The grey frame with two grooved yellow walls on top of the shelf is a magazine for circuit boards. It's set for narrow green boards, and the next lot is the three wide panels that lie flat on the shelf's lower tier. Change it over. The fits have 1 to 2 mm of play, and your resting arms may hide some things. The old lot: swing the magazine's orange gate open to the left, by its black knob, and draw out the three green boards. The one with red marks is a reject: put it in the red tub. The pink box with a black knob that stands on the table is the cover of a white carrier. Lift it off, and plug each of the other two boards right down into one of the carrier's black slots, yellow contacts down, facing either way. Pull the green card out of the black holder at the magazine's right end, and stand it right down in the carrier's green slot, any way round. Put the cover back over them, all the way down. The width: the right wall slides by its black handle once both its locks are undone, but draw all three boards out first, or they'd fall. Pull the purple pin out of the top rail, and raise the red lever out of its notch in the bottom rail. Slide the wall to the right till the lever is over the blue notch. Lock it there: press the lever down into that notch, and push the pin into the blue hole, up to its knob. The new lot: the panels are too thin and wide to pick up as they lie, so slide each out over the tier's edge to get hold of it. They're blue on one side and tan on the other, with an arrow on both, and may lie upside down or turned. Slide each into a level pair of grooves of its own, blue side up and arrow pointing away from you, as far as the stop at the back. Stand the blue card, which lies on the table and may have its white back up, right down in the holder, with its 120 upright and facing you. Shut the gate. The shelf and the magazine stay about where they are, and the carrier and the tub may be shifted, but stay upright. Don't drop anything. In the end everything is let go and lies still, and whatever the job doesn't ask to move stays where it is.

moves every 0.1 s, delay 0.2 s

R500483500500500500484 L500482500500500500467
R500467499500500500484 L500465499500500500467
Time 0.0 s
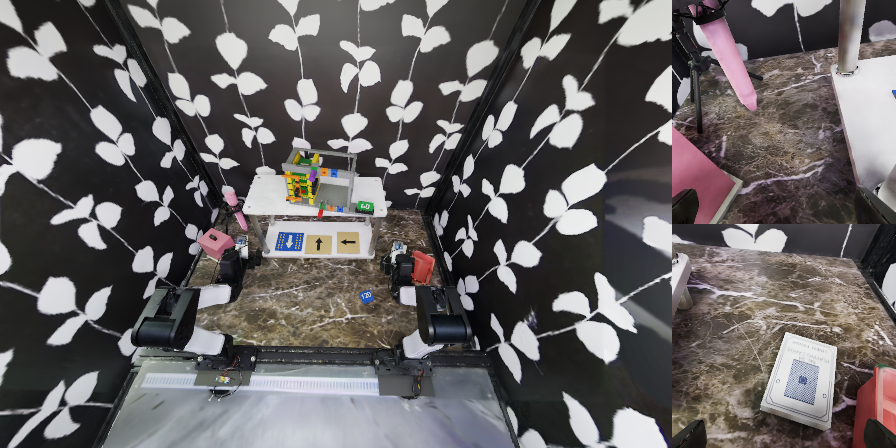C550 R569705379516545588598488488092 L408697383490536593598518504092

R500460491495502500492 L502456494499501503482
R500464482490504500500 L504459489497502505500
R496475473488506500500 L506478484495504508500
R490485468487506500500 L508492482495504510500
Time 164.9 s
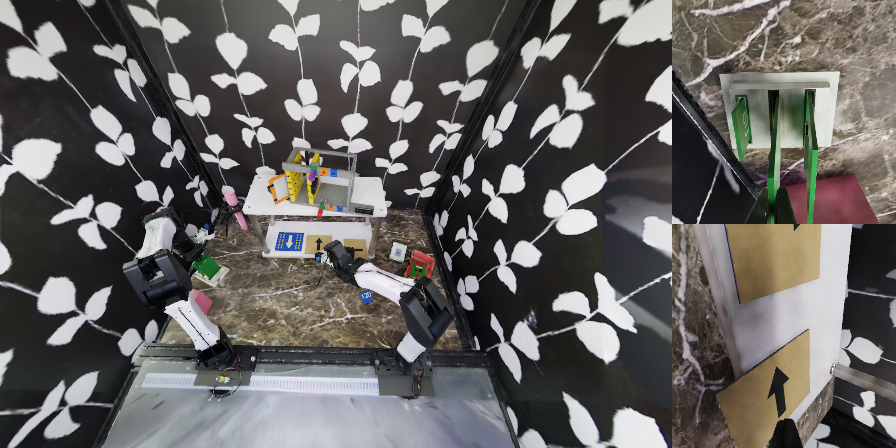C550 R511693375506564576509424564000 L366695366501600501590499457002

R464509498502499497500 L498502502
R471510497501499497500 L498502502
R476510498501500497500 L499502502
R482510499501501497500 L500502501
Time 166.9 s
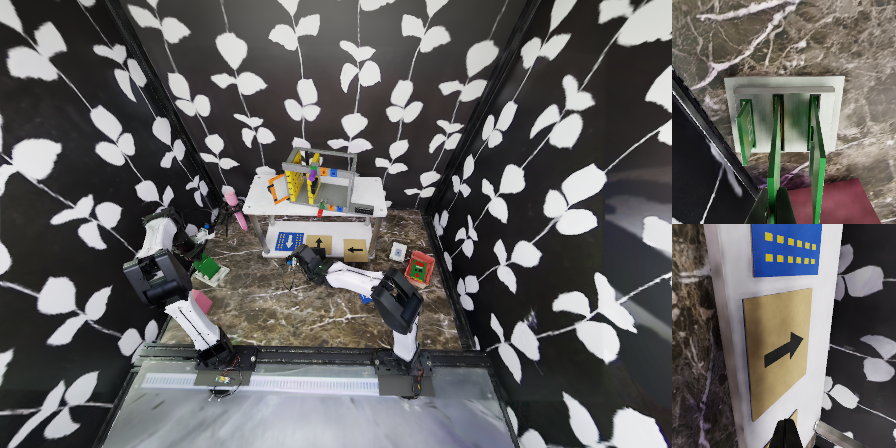C550 R484692375497560580502420560000 L365695367501600502590500457002

R502507499
R502503499
R502501499
R501501499
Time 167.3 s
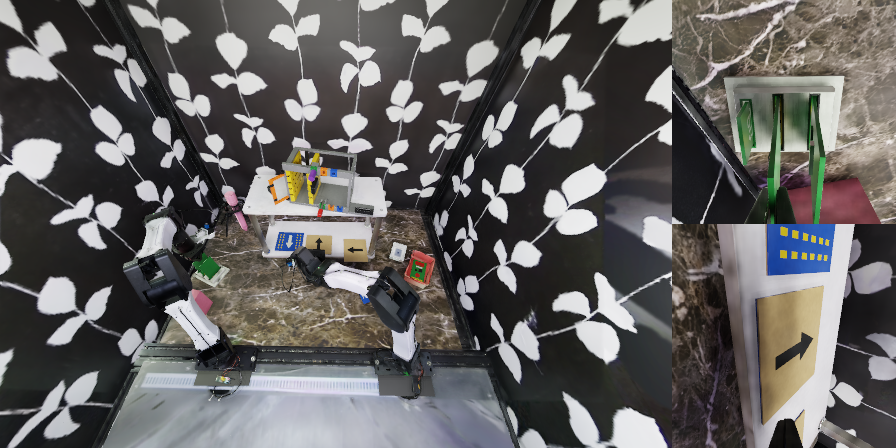C550 R484695374500560580501420560000 L365695367501600502590500457002

R501502499
hold
hold
R499505514496498499500 L499501500
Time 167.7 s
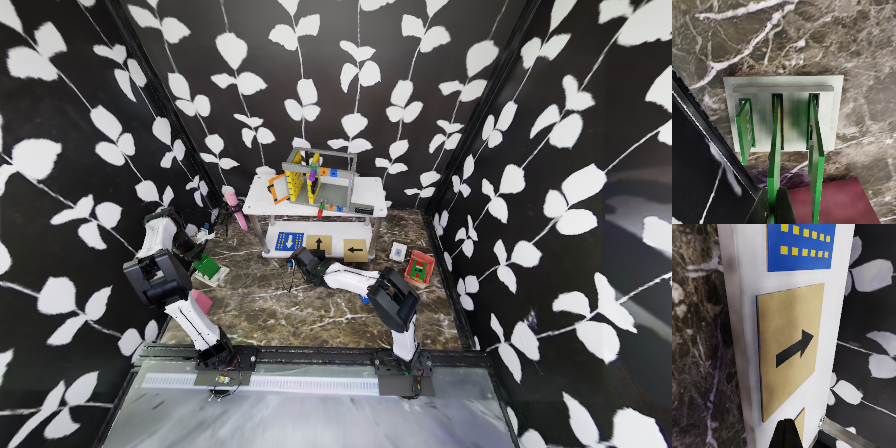C550 R485695374500560580501420560000 L365695367501600502590500457002

R498509528492496498500 L499502500
R496510531491495498500 L499503500
R500508536491496499500 L500505500
R500507536491496498500 L500507500
R498506534492496499500 L500508500
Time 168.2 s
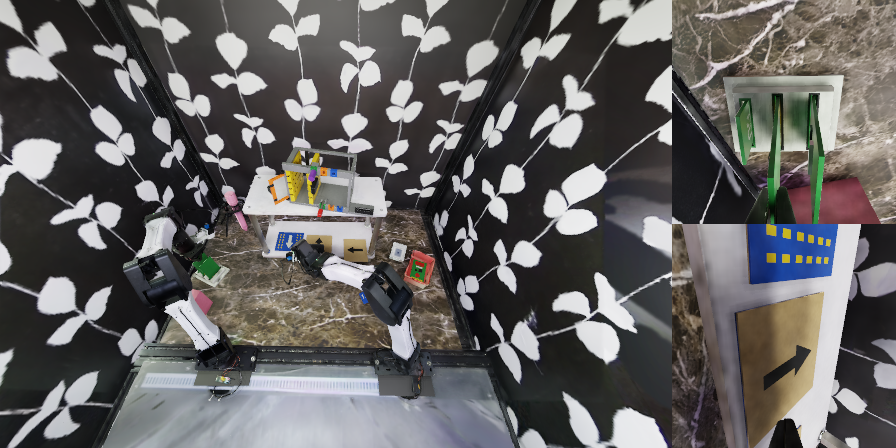C550 R484697382501564577500423564000 L365695367501600502590500457002

R499506536493496499500 L500510500
R501507537494496499500 L500512500
R500506533495496499500 L500511500
R500505535497497500500 L500509500
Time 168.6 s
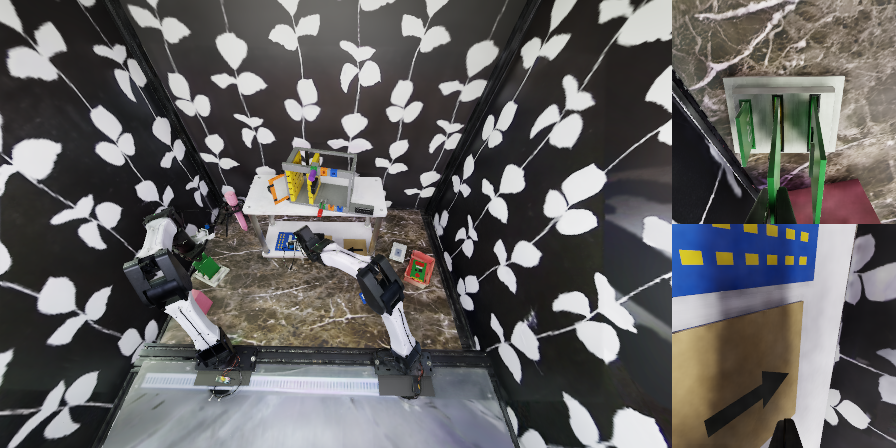C550 R483698395501568574501426568000 L365696367501600502590500457002

R499504537499497500500 L500507500
R498502534 L500507500
R500509526499498500500 L500507499
R502516518 L500505500
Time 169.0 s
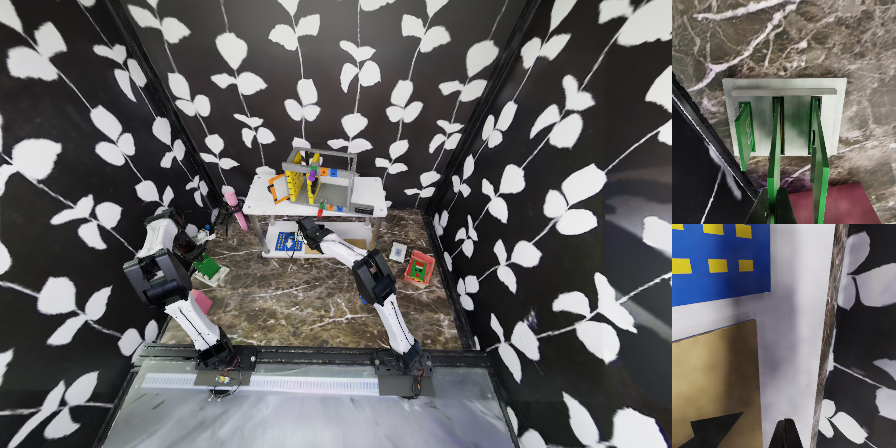C550 R483699407501568573502427568000 L365697367501600502590500457002

R501523510 L500503501
R501526506
R500517499
R500511493
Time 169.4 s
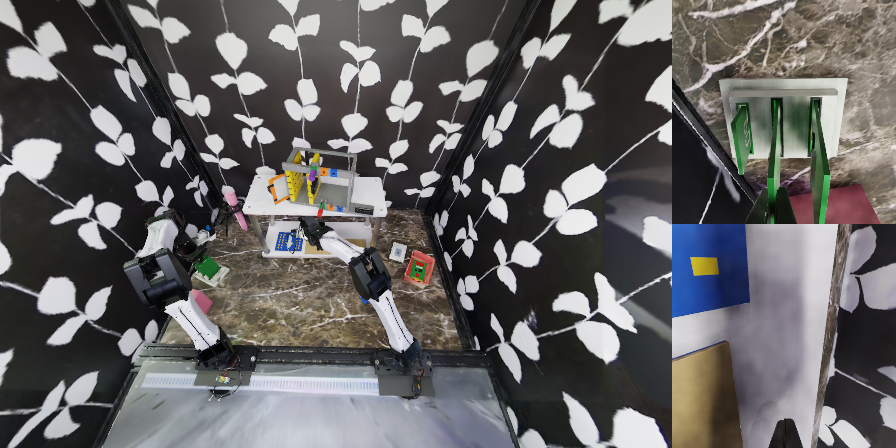C550 R483703412502569573501427569000 L365698367501600502590500457002

R500504489
R503502483
R503502477
R502502473497498499500
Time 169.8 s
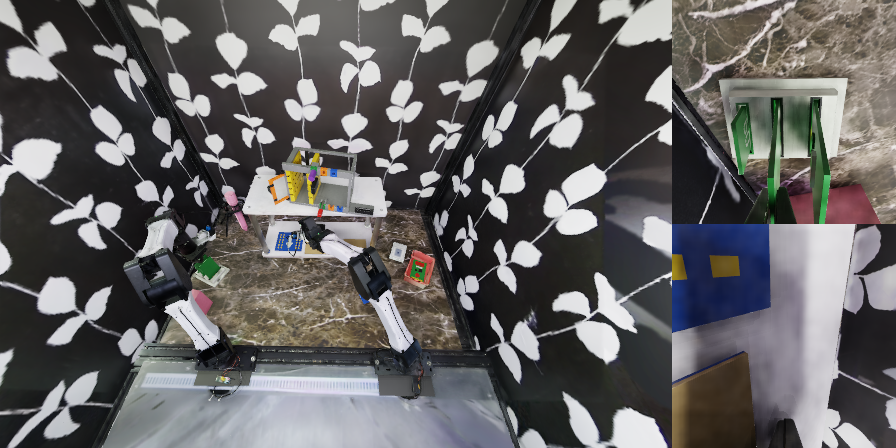C550 R484706411501567574502426567000 L365698367501600502590500457002

R501502472497498500500
R501502472497499500500
R502503472497499500500
R502503472497499500500
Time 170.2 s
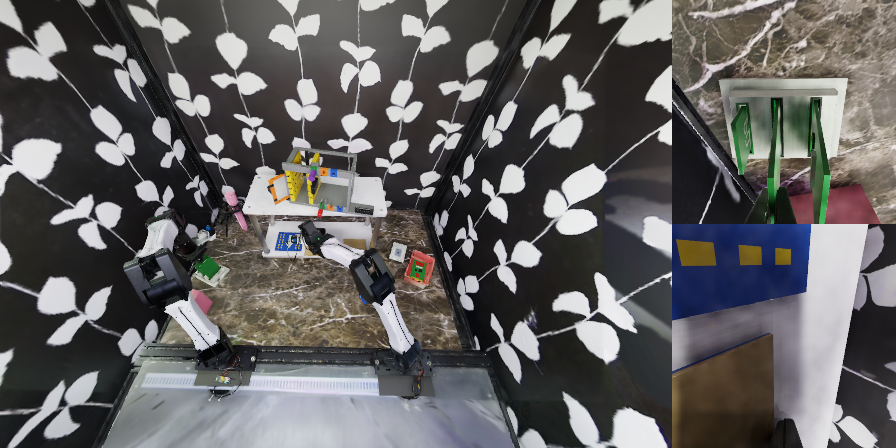C550 R484705405501567575501425567000 L365698367501600502590500457002

R502504471497498500500
R502504471497498500500
R502504478496499500500
R502504486496499500500
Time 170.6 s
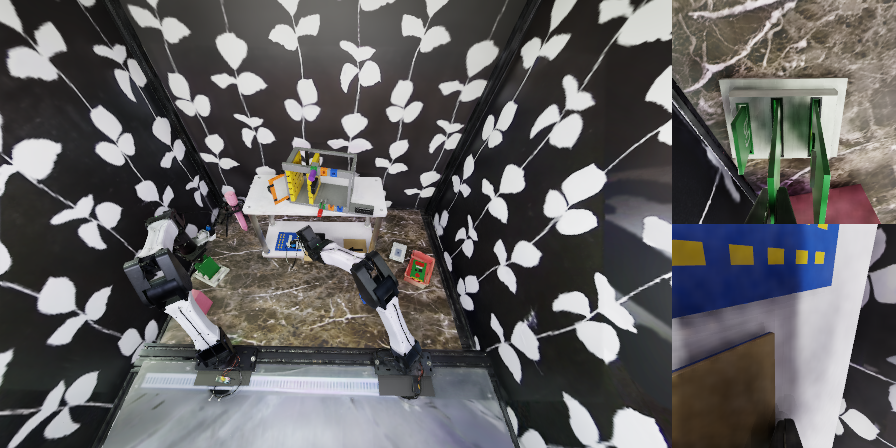C550 R484705398501566575502425566000 L365698367501600502590500457002

R503504491496499500500
R503504491496498500500
R503499494496498500500
R503493496496498499500
